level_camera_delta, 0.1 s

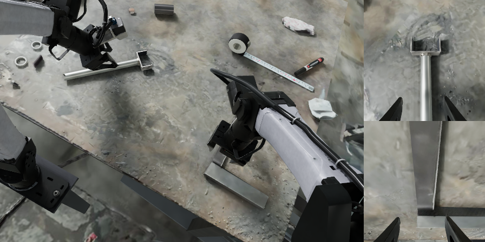R 208 666 206, -5 100 -7, 87 0 -50, 56. L -105 663 477, 60 77 21, 34 -1 -94, 51. Camera 716, 14 91 40, 99 -15 0

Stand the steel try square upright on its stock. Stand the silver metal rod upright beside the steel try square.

R500529497498500500501 L499527497498499501499
